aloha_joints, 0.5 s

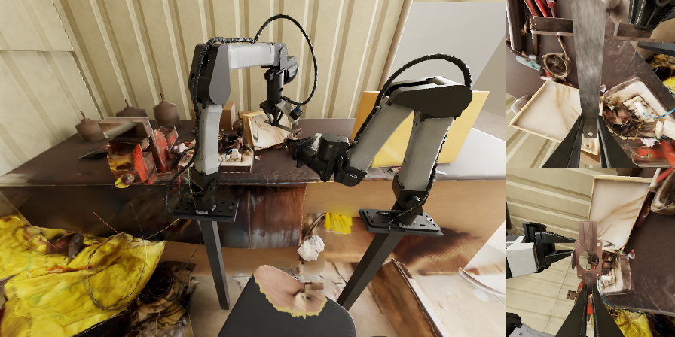R joints 77 100 24 79 42 76, 199 35 167, 82 57 3, 15 -16 -98, 8. L joints -39 102 102 -78 -5 93, 296 88 206, 22 -7 -97, -72 66 -21, 21. Camera -433 109 491, 81 7 -58, 9 -100 0
[-0.682, 1.773, 1.774, -1.357, -0.085, 1.627, 0.23, 1.337, 1.747, 0.414, 1.376, 0.733, 1.327, 0.09]

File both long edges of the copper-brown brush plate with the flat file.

[-0.798, 1.785, 1.777, -1.367, -0.101, 1.546, 0.00, 1.333, 1.749, 0.409, 1.384, 0.725, 1.326, 0.00]
